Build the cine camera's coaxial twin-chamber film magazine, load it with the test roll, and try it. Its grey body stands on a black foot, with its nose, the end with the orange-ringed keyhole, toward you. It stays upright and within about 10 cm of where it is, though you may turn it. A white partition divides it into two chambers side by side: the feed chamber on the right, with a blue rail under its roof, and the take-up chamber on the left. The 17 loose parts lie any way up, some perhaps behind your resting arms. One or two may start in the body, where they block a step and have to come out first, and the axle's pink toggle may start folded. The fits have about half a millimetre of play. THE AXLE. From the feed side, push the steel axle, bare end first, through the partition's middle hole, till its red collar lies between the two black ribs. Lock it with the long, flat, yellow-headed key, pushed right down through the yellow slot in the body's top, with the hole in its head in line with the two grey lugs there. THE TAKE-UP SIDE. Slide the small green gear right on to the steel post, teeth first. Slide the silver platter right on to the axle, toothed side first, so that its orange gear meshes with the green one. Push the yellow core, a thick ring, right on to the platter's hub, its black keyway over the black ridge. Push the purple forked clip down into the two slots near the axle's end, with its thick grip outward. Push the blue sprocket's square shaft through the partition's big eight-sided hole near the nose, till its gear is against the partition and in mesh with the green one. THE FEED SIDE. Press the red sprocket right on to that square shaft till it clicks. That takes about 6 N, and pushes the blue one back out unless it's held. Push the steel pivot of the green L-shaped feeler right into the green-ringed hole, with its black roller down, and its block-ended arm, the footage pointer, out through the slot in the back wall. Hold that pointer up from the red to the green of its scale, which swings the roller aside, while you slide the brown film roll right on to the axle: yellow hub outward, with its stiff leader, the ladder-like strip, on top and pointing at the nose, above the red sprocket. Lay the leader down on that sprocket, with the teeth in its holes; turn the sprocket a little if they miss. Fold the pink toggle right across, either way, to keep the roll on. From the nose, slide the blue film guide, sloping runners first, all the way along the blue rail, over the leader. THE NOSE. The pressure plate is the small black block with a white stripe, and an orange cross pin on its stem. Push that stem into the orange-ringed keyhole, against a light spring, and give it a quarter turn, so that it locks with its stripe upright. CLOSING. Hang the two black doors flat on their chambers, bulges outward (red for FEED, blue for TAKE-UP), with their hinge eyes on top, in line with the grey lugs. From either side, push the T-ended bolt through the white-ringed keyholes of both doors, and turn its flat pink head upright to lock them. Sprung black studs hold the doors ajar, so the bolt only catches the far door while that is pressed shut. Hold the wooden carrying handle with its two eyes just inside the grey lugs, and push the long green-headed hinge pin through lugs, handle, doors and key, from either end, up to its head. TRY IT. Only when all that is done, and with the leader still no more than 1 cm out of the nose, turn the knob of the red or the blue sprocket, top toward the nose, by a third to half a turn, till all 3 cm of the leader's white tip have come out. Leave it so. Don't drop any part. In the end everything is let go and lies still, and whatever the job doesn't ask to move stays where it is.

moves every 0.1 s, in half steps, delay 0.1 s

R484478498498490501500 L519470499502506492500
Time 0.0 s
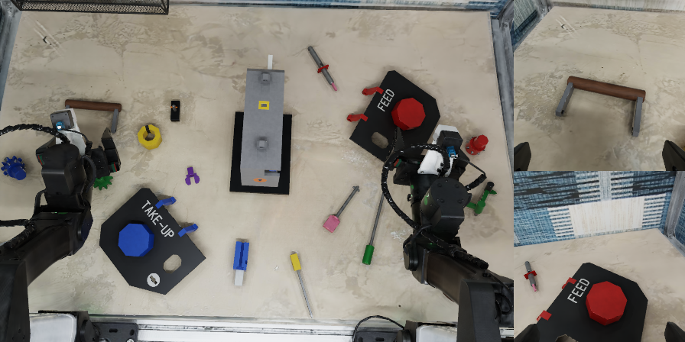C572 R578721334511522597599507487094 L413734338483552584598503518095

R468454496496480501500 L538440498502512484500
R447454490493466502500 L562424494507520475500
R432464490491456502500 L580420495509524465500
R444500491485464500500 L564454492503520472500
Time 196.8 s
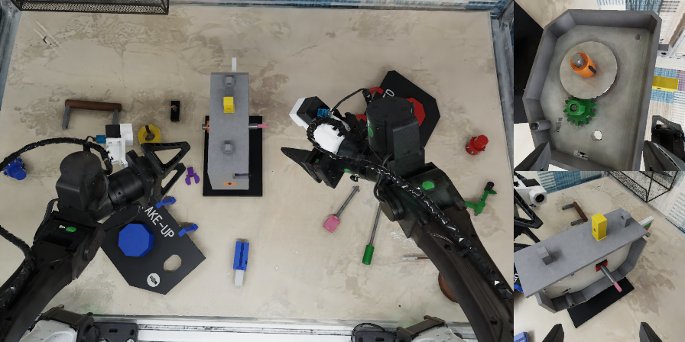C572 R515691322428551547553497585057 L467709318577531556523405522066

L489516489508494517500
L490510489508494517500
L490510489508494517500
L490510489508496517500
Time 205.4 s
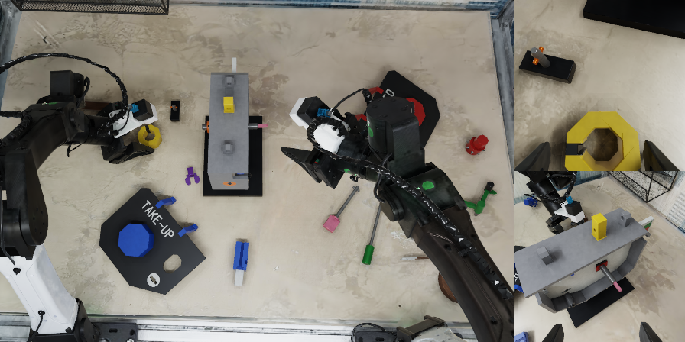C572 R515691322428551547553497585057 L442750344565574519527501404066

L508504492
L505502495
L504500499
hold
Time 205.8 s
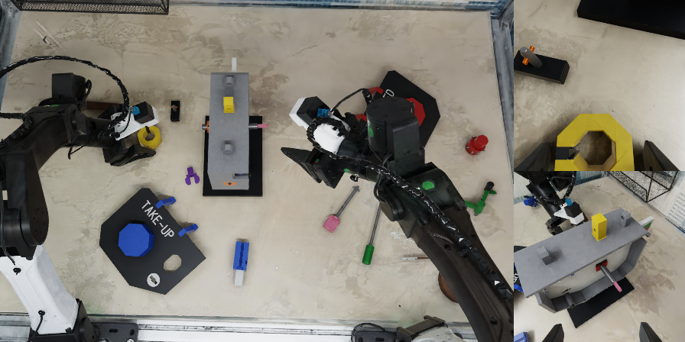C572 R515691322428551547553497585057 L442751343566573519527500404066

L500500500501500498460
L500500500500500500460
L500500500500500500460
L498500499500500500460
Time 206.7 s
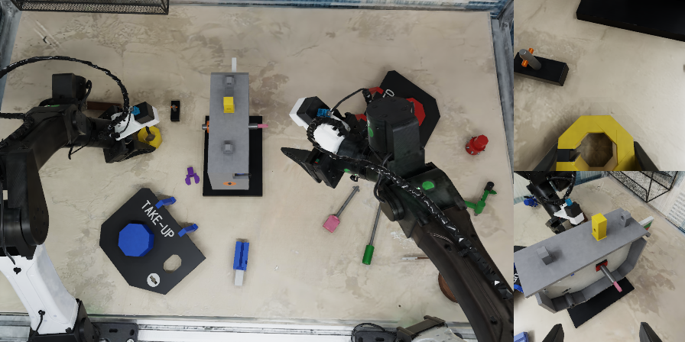C572 R515691322428551547553497585057 L443751342566573518527500404046

L498410506
L497416512508500500490
L497432512510500501490
L498456506508500500490
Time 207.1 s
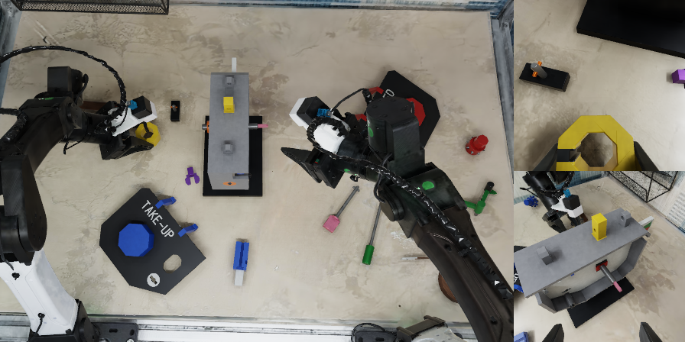C572 R515691322428551547553497585057 L443744342566573517527499404046

L498468506506500502490
L498468508506500502490
L497468510508500502490
L497468512508500500490
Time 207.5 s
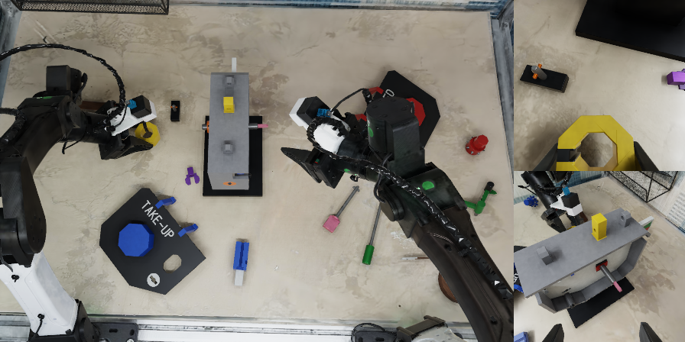C572 R515691322428551547553497585057 L443743341566573516527497404046

L497474512508500500490
L498486508
hold
hold
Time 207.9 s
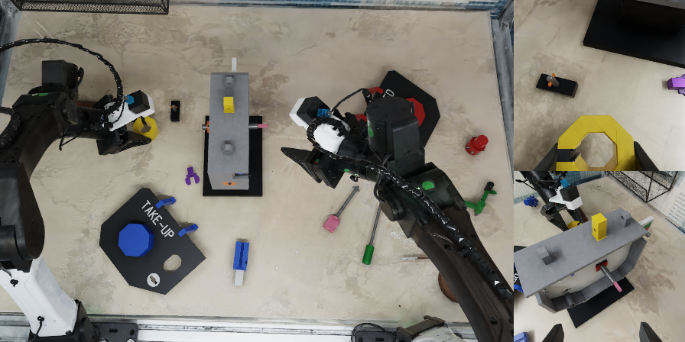C572 R515691322428551547553497585057 L443739343566573519527500404046

hold
L506502502493486496490
L510500503485472494490
L514498504478460490490
L518498503475456487490
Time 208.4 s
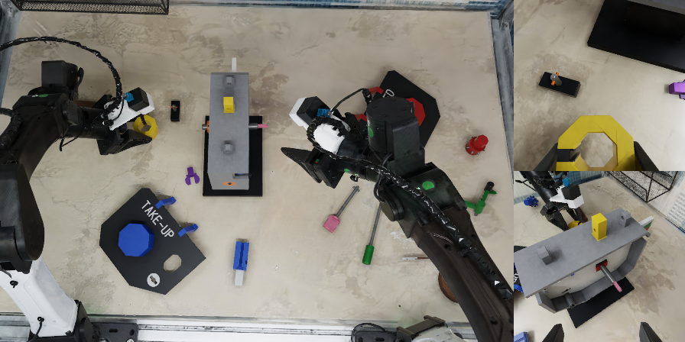C572 R515691322428551547553497585057 L443739343566572521535495407046

L517500507473452485490
L514500508473450485490
L512500507472450482490
L514496510474450483490
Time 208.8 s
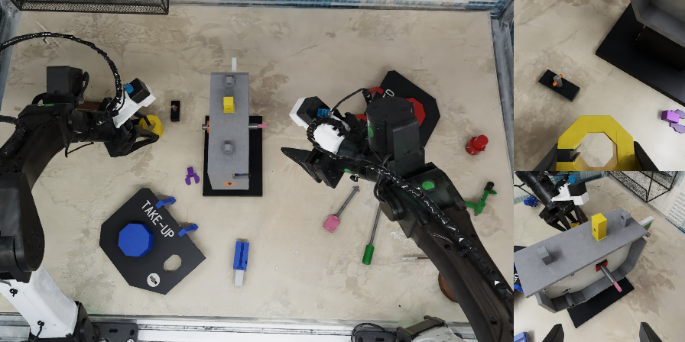C572 R515691322428551547553497585057 L446738343567570525553479418046

L513496512474450481490
L514496510474450481490
L513494512475452479490
L511492511475452479490
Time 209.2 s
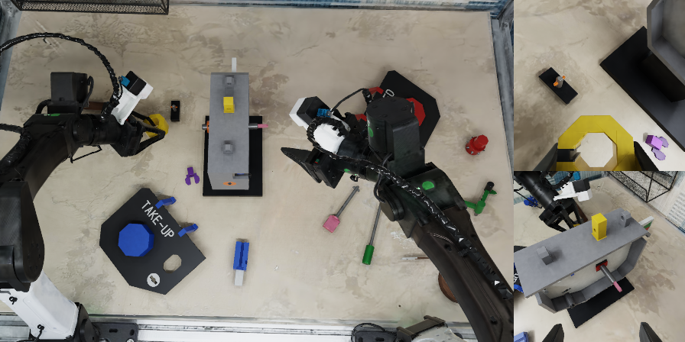C572 R515691322428551547553497585057 L449736343567567530567462436046

L511492511477452477490
L512490509477452477490
L512490509478452475490
L511488513478452475490
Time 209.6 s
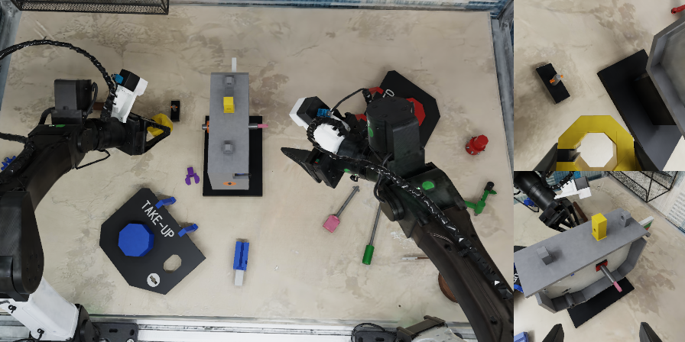C572 R515691322428551547553497585057 L452734342569564535572446457046

L509488513478454473490
L508486515478454473490
L507486512476454473490
L510484511477456471490
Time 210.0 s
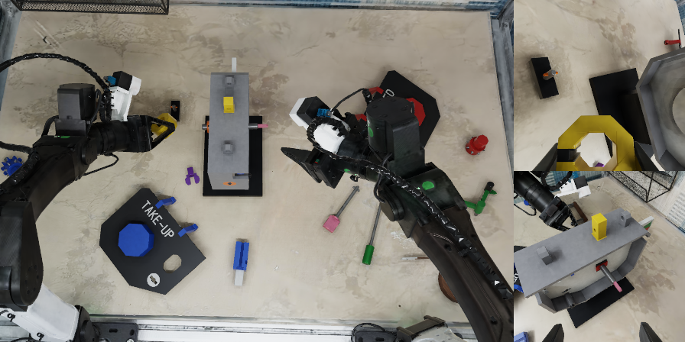C572 R515691322428551547553497585057 L455732342570559540570431480046

L510484509477456471490
L510482509479456470490
L510482509479458470490
L508480508480458468490
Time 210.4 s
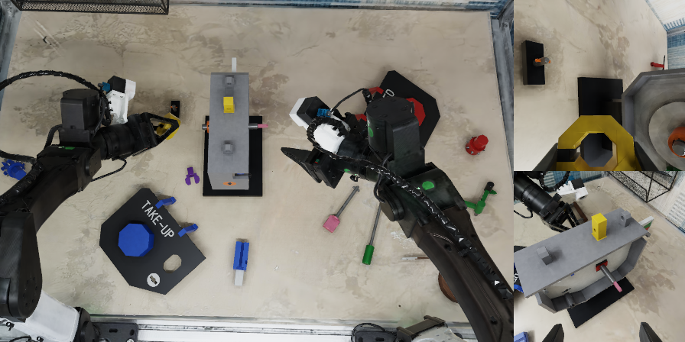C572 R515691322428551547553497585057 L457730341571555544560420503046

L508478510478460465490
L508478508478460465490
L511476507478460465490
L511474505479462463490
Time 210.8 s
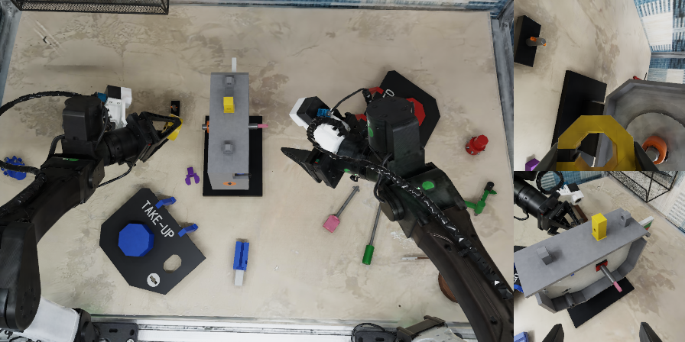C572 R515691322428551547553497585057 L460727339573549548543413524046

L511472505479462463490
L509472506479464461490
L514472504479464461490
L516472502478466459490
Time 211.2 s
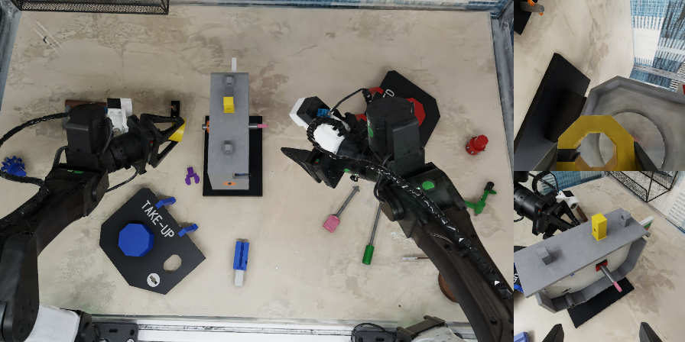C572 R515691322428551547553497585057 L462724338574544551525411539046

L521474506484472469490
L520478511492476477490
L515482512498480485490
L511488513501482490490
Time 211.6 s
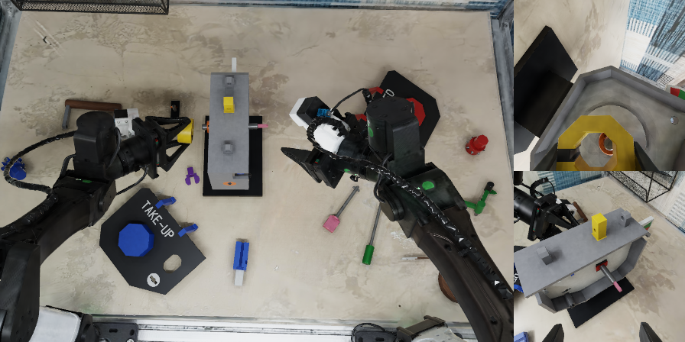C572 R515691322428551547553497585057 L468722336576538553507414551046

L507492512502484492490
L507492512503484495490
L508494510505486495490
L506496510505486497490
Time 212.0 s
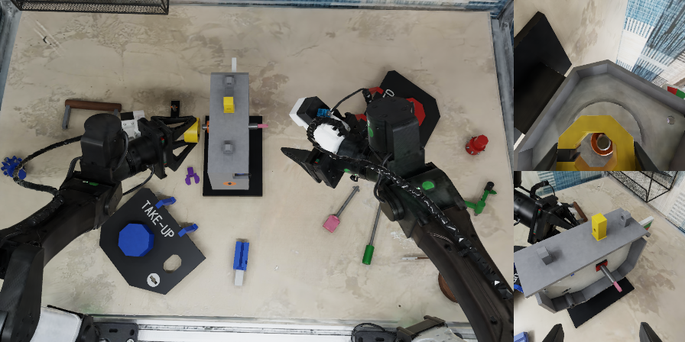C572 R515691322428551547553497585057 L470721336575537554503416554046

L499496510505488497490
L494496513506488500490
L493498512506488500490
L493498512508490500490
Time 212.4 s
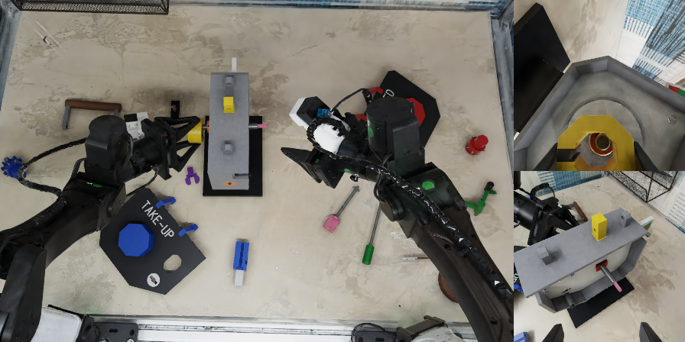C572 R515691322428551547553497585057 L471720336575537555501416554046

L493498511508490500490
L493498511508492500490
L494498509506492502490
L495498509504494501490
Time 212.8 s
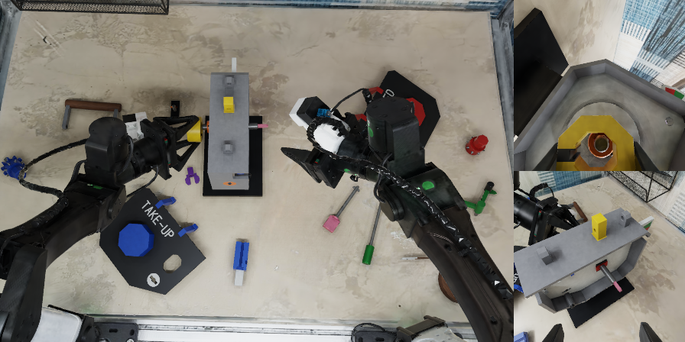C572 R515691322428551547553497585057 L471720337574536557500415553046

L498500506
hold
hold
L501504498
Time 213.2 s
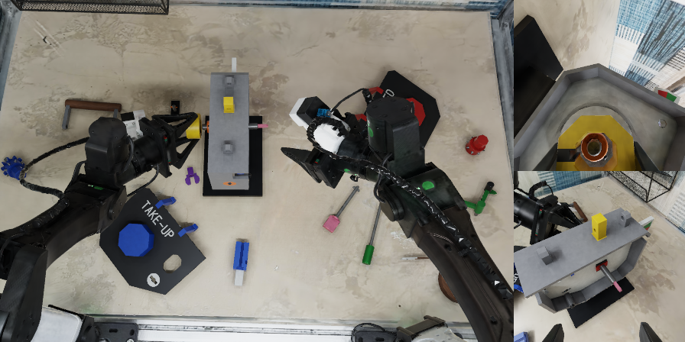C572 R515691322428551547553497585057 L470720338572535560499414551046

L501504498
L501504498
L501504498
L501504498
L501504498
L501504498
L507504498
L511506497496502499490
L515506498
L510506501
L505506503
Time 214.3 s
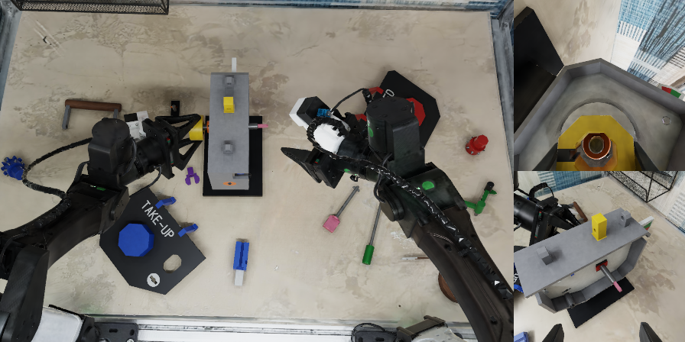C572 R515691322428551547553497585057 L472720337573535558499415552046

L500504506
L498502506
L498502506
L498502506
L500500506
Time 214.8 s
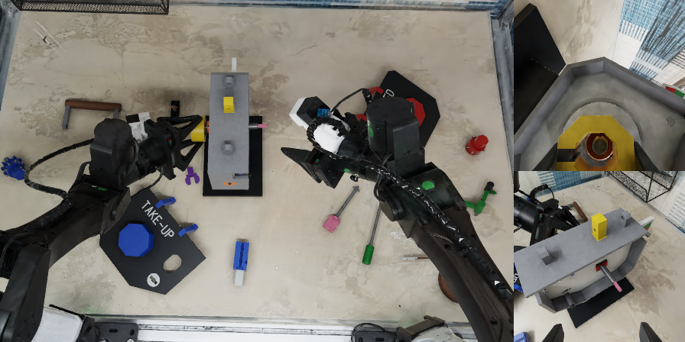C572 R515691322428551547553497585057 L472721337573535558499415553046

L500498506
L501496504
L501494504
L501494504
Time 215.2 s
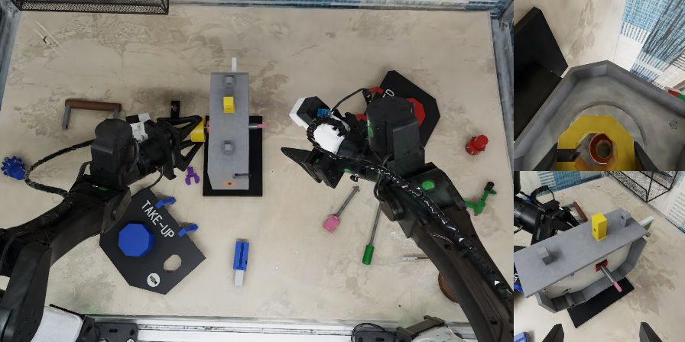C572 R515691322428551547553497585057 L472721337573536558499415553046

L501492504
L501494502
hold
hold
hold
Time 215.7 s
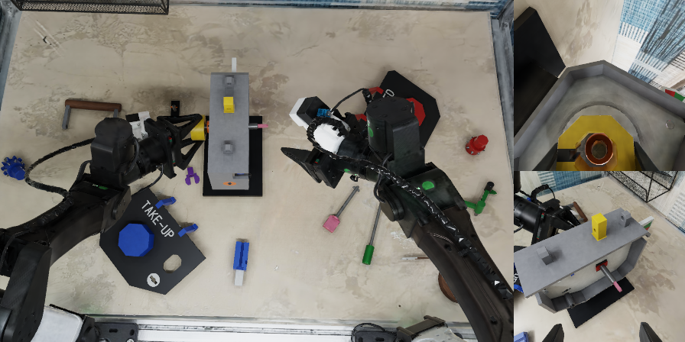C572 R515691322428551547553497585057 L472721337573535559499415553046

L500496500500498500490
L500494500
L500494500
L501494498
L501494498
L501494498
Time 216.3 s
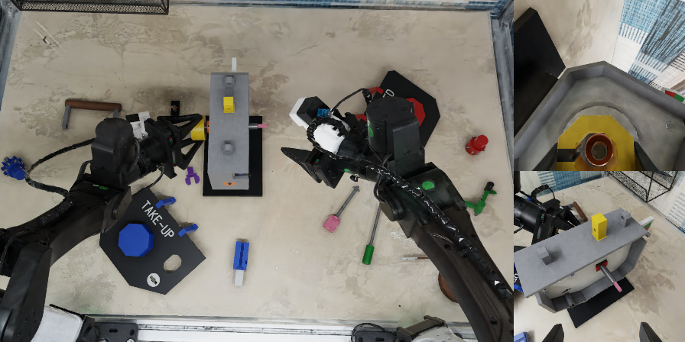C572 R515691322428551547553497585057 L473721338572536559499415553046

L500494500
L500494500
L500492500
L500492500
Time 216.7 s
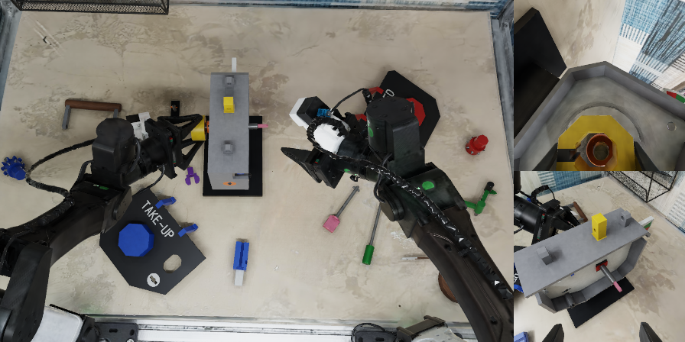C572 R515691322428551547553497585057 L473721337572536559499415553046

L500492500
hold
hold
hold
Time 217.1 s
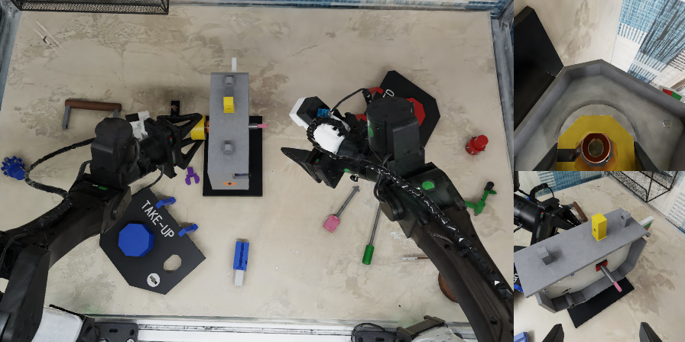C572 R515691322428551547553497585057 L473720337572535559499415553046

hold
L502502501
L504502499
L502502499
L502502501
L504502501
L510502503
L514502502
